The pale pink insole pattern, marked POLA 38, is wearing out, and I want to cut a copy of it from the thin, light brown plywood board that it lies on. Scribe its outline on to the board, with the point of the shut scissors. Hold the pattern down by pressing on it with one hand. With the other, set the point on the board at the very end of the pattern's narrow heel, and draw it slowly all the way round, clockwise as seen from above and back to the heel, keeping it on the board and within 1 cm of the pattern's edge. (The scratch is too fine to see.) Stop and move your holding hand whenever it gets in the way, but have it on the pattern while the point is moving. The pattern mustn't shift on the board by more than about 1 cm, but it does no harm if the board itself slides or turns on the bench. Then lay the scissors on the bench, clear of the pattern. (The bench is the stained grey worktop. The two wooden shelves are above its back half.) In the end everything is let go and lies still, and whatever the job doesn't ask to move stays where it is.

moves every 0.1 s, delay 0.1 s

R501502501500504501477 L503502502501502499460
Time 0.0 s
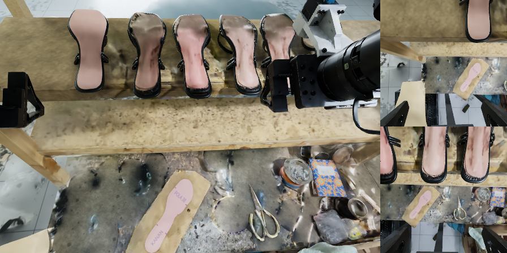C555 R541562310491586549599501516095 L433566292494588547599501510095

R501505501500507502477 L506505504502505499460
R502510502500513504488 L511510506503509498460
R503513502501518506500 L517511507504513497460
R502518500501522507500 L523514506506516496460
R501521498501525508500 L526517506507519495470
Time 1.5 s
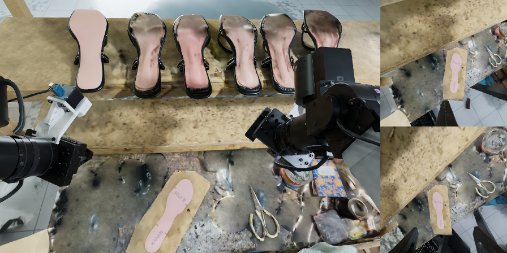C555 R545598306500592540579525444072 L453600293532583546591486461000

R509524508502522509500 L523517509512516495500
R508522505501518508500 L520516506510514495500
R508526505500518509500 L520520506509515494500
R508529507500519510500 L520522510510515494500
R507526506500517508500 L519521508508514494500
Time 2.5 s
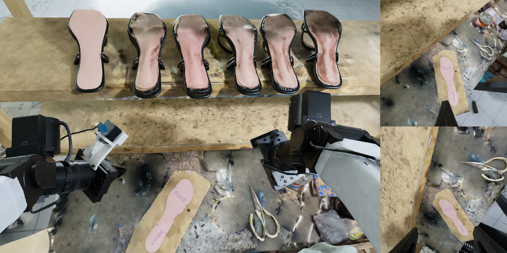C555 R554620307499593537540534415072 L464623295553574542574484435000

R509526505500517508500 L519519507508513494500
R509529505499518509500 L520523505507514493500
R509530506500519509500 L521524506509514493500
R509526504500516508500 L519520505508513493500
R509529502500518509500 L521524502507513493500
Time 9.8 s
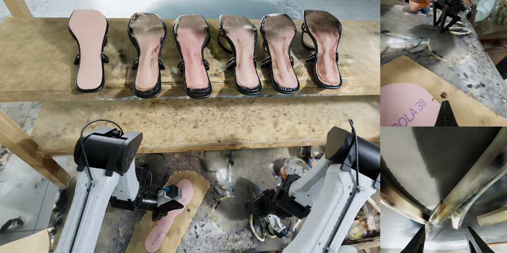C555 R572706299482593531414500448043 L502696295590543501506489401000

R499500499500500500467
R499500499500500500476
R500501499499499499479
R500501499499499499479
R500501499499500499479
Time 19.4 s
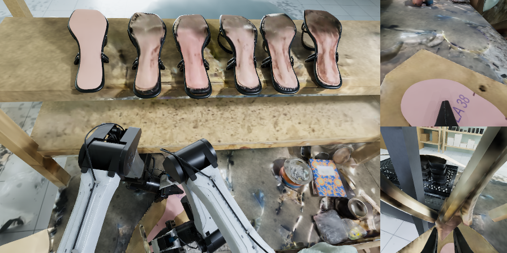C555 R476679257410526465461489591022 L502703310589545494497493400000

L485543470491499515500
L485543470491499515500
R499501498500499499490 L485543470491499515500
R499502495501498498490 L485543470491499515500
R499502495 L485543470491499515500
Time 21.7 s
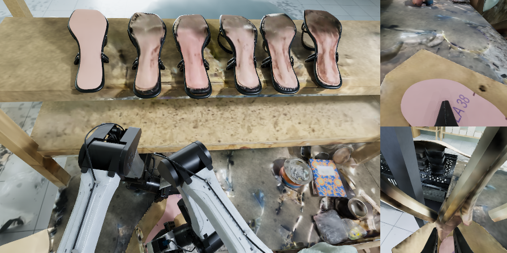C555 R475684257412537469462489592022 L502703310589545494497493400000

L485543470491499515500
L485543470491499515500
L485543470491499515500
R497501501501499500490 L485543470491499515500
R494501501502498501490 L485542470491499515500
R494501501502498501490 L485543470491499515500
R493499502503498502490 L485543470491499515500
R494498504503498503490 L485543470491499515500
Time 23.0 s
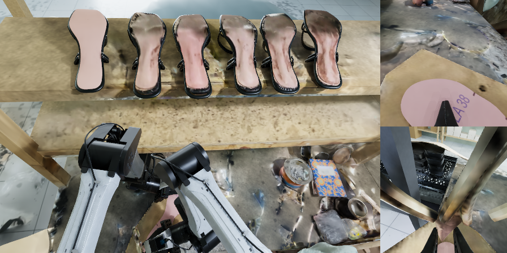C555 R472684259412535468461485591022 L502703310589545494497493400000

R496496509504500504490 L485543470491499515500
R496496510504500504490 L485543470491499514500
R496496512504501504490 L485543470491499515500
R497497512504501503490 L485543470491499515500
R498497512504502503490 L485543470491499515500
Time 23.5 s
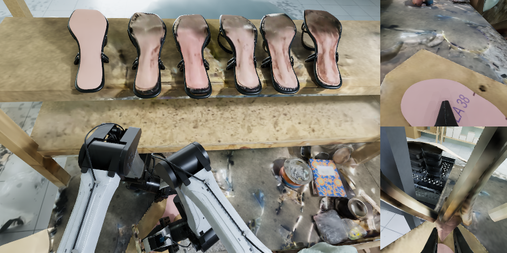C555 R471684261411533469461481590022 L502703310589545494497493400000

R500497512504503502490 L485542470491499514500
R500498513503503502490 L485542470491499514500
R500498514504503502490 L485543470491499515500
R500498513503503502490 L485543470491499515500
R502498512503503501490 L485543470491499515500
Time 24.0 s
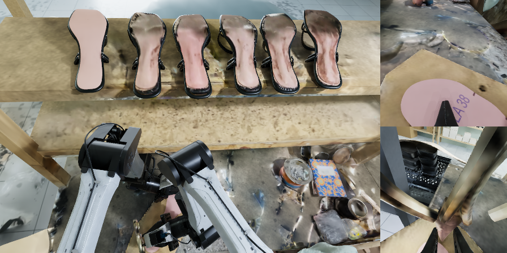C555 R471684264410533472464479591022 L502703310589545494497493400000

R503498512503504501490 L485543470491499515500
R503498513503504501490 L485543470491499515500
R503498512502504501490 L485543470491499515500
R503498512502504501490 L485543470491499515500
R504498512502504501490 L485543470491499515500
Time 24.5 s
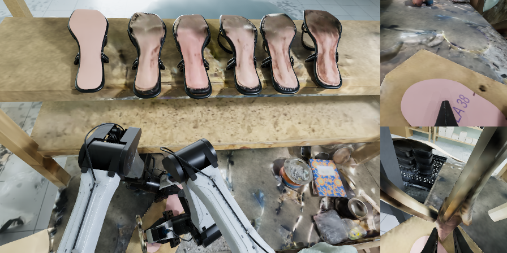C555 R472684267409533476468479592022 L502703310589545494497493400000

R504498512502504501490 L485543470491499515500
R505498512502504501490 L485543470491499515500
R505498512502504501490 L485543470491499515500
R505498512502504501490 L485543470490499515500
R505498511502504500490 L485543469490499515500
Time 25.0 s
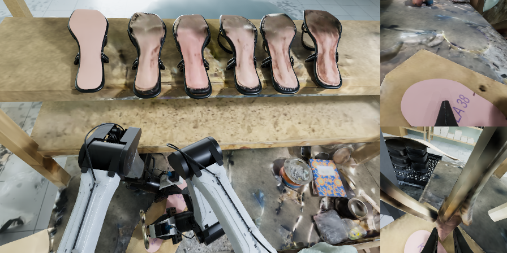C555 R474684271408533481473479594022 L502703310589545494497493400000

R505498511502504500490 L485543469491499515500
R505498511502504500490 L485544469490499515500
R506498512502504500490 L485544469490499515500
R506498512502504500490 L484544469490499515500
R506498512502504500490 L484544469490499515500
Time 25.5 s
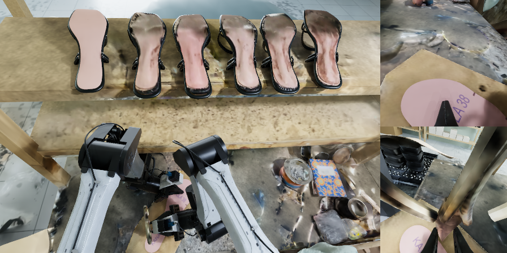C555 R475684274407533484477479595022 L502703310589545494497493400000

R505498511502504500490 L485544469490499515500
R505498511502504500490 L485544469490499515500
R506498511502504500490 L484544469490499515500
R506498512502505500490 L484544469490499515500
R507498512502505500490 L484544469490499515500
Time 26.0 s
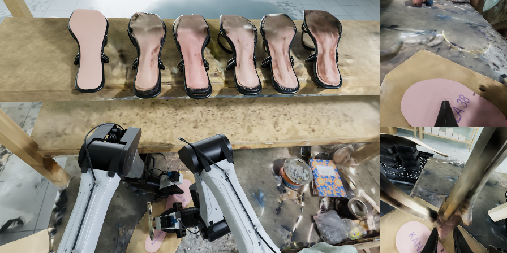C555 R477684276406533488481479596022 L502703310589545494497493400000

R506498512502504500490 L484545469490499516500
R507498512502504500490 L484545469490499516500
R507498512502504500490 L484545468490499516500
R506498512502504500490 L484545468490499516500
R506498512502504500490 L484545468490499516500
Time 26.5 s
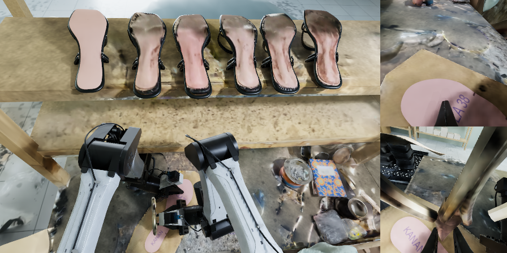C555 R479684280406533493486479597022 L502703310589545494497493400000

R506498512503504500490 L484545468490499516500
R505498511503504500490 L484545468490499516500
R505498512503504500490 L484545468490499516500
R505498512503504500490 L483546468490499516500
R506498514503504500490 L483546468490499516500
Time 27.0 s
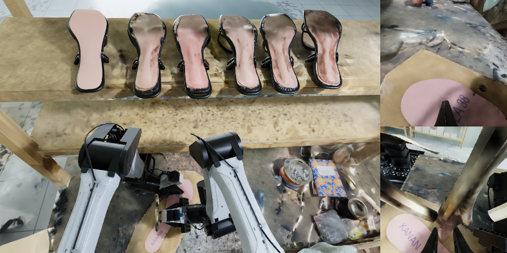C555 R481684282406533497490479597022 L502703310589545494497493400000

R506498514504504500490 L483546468490499516500
R506498515504504500490 L483546467490499516500
R504497512504503500490 L483547467490499517500
R502498508503502500490 L484549468490499517500
R501499504502501500490 L484551468490499517500
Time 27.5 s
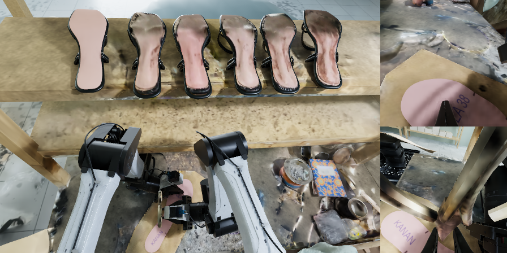C555 R483684285405533500493479597022 L502703310589545494497493400000

R500501503501501499490 L485553469490499517500
R500502502 L486555470490499517500
R500503502501501498490 L486556471491499518500
R500500500500500500490 L500500500500500500500
L500500500500500500500
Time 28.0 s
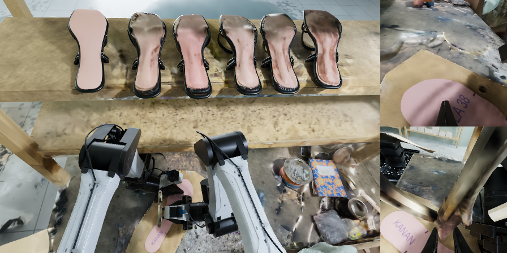C555 R483684285405533500493479597022 L502703310590543494498490401000

L500503498
L499505499
L499505498
L501498501501500499500
L504491504501501495500
L506484507502501492500
L508477509503501489500
L498478506506500489500
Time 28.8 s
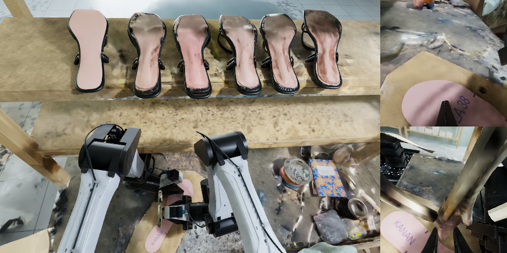C555 R483684285405533500493479597022 L503702310591541494498490400000

L488481504509499490500
L474485498513498492500
L461489497516496493500
L464490498515496494500
L464489499517495495500
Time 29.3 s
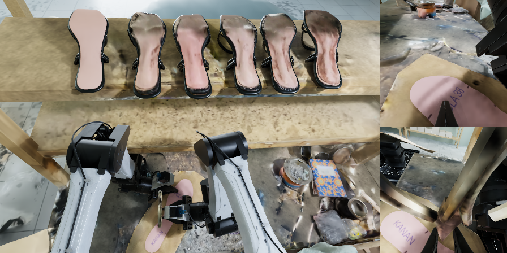C555 R483684285405533500493479597022 L496699310593537500500500400000

L464488498519494496500
L469489499517495497500
L466489496521493499500
L465488492523493500500
L475488493520495500500
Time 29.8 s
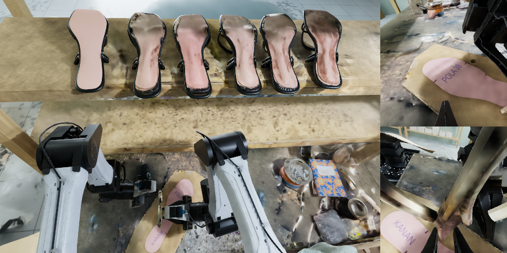C555 R483684285405533500493479597022 L482697308592536515509518402000

L478491487521495502500
L480492481524495504500
L485491482520496504500
L486494477520495506500
L488496476523496509500
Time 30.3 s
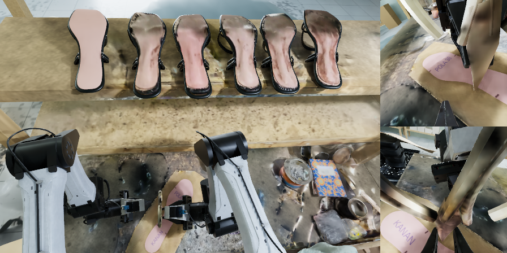C555 R483684285405533500493479597022 L473694298589535529516536408000

L491497482521497508500
L496500476518497511500
L502503474518498514500
L506505469514499513500
L513511466510502514500
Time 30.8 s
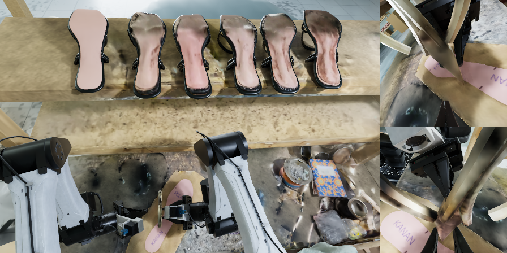C555 R483684285405533500493479597022 L472691288583538540513557419000

L518515471509505516500
L519515475508506515500
L520516475505507513500
L516517479503507511500
L512515484502505508500
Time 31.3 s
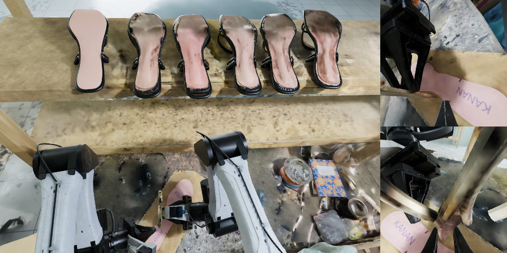C555 R483684285405533500493479597022 L481696276580549535493565424000

L509513485500504506500
L501515486497500506500
L495518488494497507500
L492521487492495508500
L491523484490495508500
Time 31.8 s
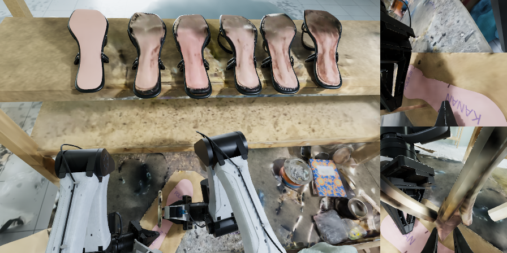C555 R483684285405533500493479597022 L482700274576556533485565425000

L490524482489495508500
L491523481489495507500
L492522480489496507500
L492522480489496507500
L491523479488496508500
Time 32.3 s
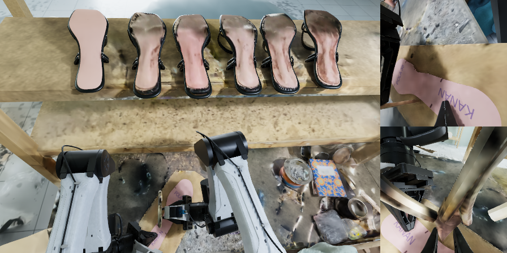C555 R483684285405533500493479597022 L481702274573560534484563424000

L489525478487495509500
L487528477486494510500
L486530475485494512500
L485532474484494513500
L484532474484494513500
L484532474485493513500
L484532474485494513500
L485531474485494513500
L484531474484494513500
L485531474484494513500
L484531474484494513500
L484531474484494513500
R501500503 L484532474484493513500
R502500506501502500490 L485531474484494513500
R503501508 L485531474484494513500
R504501510501503500490 L484531474484493513500
R504501511502503500490 L484531474484493513500
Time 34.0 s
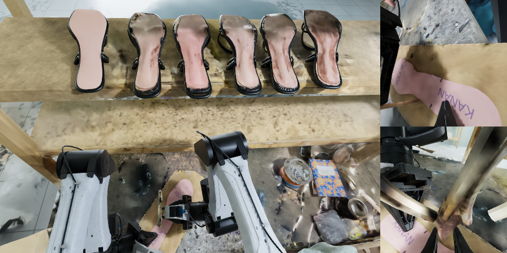C555 R483684285405532501493478597022 L481702274573560534484563424000

R505502511502504499490 L484531474484494513500
R505503510502504498490 L484531474484494513500
R505504511502505498490 L484531474484494513500
R505504512502505497490 L484531474484494513500
R505505514503505497490 L485531474484494513500
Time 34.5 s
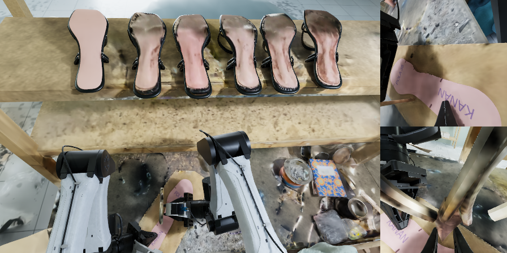C555 R483684287405532503495477597022 L481702274573560534484563424000

R505505516503505497490 L485531474484494513500
R506505518503506497490 L484531474484494513500
R506505518503506497490 L484531474484494513500
R506505518503506497490 L484531474484494513500
R506505518504506497490 L485531474484494513500
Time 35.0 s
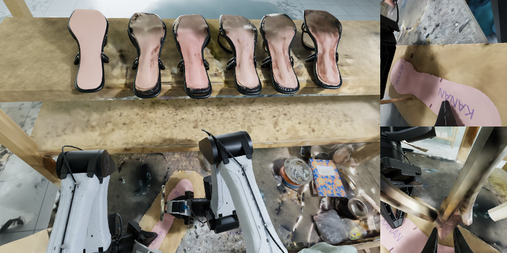C555 R484685290405531506498476597022 L481702274573560534484563424000

R506505518504506497490 L485531474484494513500
R506505518504506496490 L484531474484494513500
R507505518504506496490 L484531474484494513500
R507505518504506496490 L484531474484494513500
R507505520504507496490 L485531474484494513500
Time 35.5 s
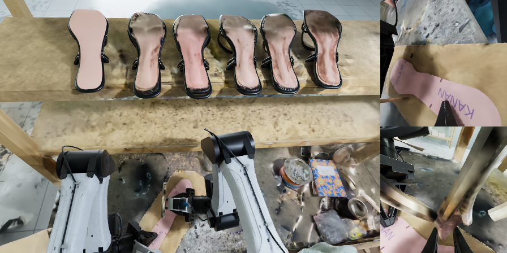C555 R485685293405531508499474596022 L481702274573560534484563424000

R506505519504506496490 L485531474484494513500
R506506519504507496490 L484531474484494513500
R507506521504507496490 L484531474484494513500
R508506521504507496490 L484531474484494513500
R508506521503507496490 L485531474484494513500
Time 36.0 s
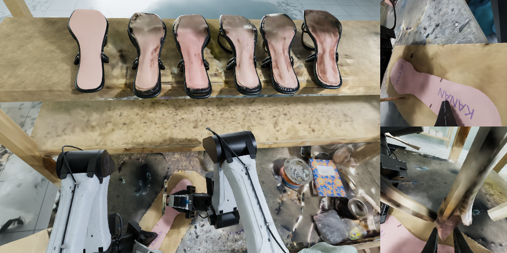C555 R485685296405530511501470595022 L481702274573560534484563424000

R508506520503507496490 L484531474484494513500
R508507519503508496490 L484531474484494513500
R508507519503508495490 L484531474484494513500
R508507517502507495490 L485531474484494513500
R509507516502507495490 L485531474484494513500
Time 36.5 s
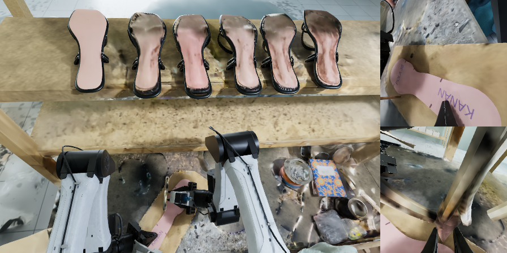C555 R486685299406530514503468595022 L481702274573560534484563424000

R510507518502508495490 L484531474484494513500
R512507520502509495490 L484531474484494513500
R512507520501509495490 L484531474484494513500
R513507521501509495490 L485531474484494513500
R513507520501509495490 L485531474484494513500
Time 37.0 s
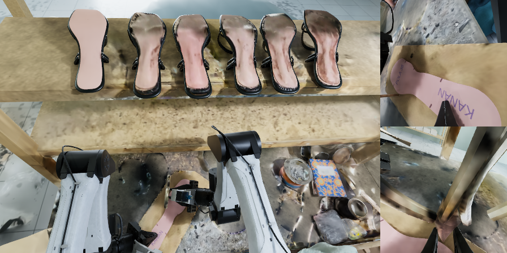C555 R487685302406530517506465594022 L481702274573560534484563424000

R512507520501509495490 L484531474484494513500
R512507520501509495490 L484531474484494513500
R513507520501509495490 L484531474484494513500
R512507519501509495490 L485531474484494513500
R513507519500509495490 L484531474484494513500
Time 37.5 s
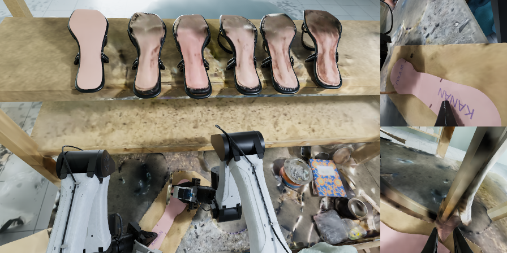C555 R489685305407529520508464593022 L481702274573560534484563424000

R513507518500509495490 L484531474484494513500
R514507519500510495490 L484531474484494513500
R515507520501510495490 L485531474484494513500
R514507520501510495490 L485531474484494513500
R514507520501510495490 L484531474484494513500
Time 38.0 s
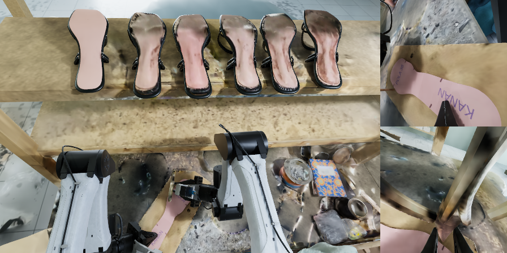C555 R491685308408530524512462592022 L481702274573560534484563424000

R514507519500509495490 L484531475484494513500
R514507518500509495490 L484531474484494513500
R515507519500510495490 L484531474484494513500
R515507519500510495490 L484531474484494513500
R515507519500510495490 L485531474484494513500
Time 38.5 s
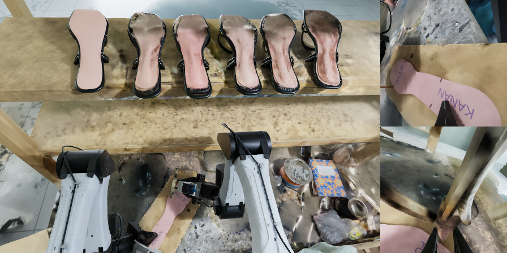C555 R493685311409530527514461591022 L481702274573560534484563424000

R515507518500510496490 L485531474484494513500
R515507518500510496490 L485531474484494513500
R516507517499509496490 L484531474484494513500
R516508515499509496490 L484531474484494513500
R515508514499509496490 L484531474484494513500
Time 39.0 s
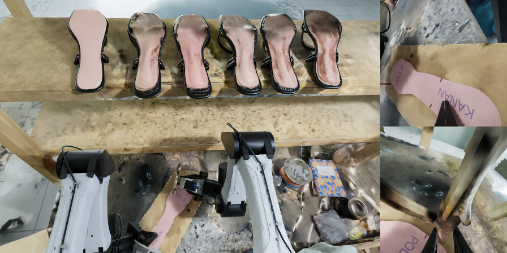C555 R496685315410530532519459589022 L481702274573560534484563424000

R513508512498508496490 L484531474484494513500
R513507508497507497490 L485531474484494513500
R514506505496506498490 L485531474484494513500
R516506504496507498490 L484531474484494513500
R517507502495507498490 L484531474484494513500
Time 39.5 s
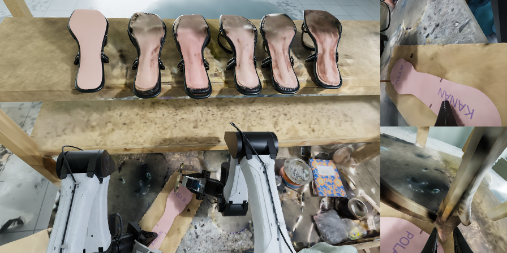C555 R498685316411530535521458588022 L481702274573560534484563424000

R516507501495507499490 L484531474484494513500
R515507501494507499490 L485531474484494513500
R515507499494507499490 L485531474484494513500
R513507498494506499490 L484531474484494513500
R512507495493505500490 L484531475484494513500
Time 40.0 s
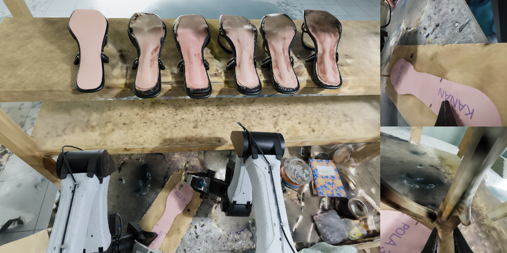C555 R502685317413530539525459588022 L481702274573560534484563424000

R512507494492505500490 L484531474484494513500
R512507492492505500490 L484531474484494513500
R512507490491505501490 L484531474484494513500
R511507489491505501490 L485531474484494513500
R510506488490504501490 L485531474484494513500
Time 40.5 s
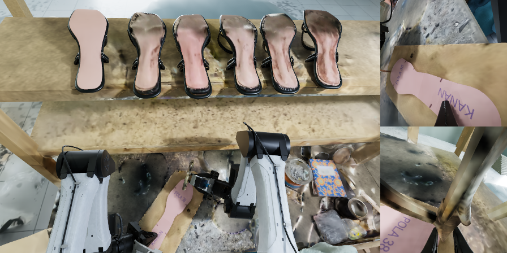C555 R505685317414530541528461587022 L481702274573560534484563424000

R508506486490504502490 L484531474484494513500
R507506485490503502490 L484531474484494513500
R506506485489503502490 L484531474484494513500
R506506484489503502490 L485531474484494513500
R506506483489503503490 L485531474484494513500
